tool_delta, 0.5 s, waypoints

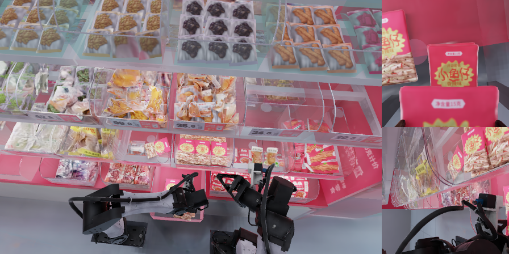R 132 672 240, -69 35 63, 43 90 -3, 91. L 2 936 246, 11 94 33, 97 -3 -23, 68. Camera 1065, 2 82 57, 100 -2 0

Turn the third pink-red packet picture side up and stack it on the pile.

R500500500500500500501 L504503503506502500497
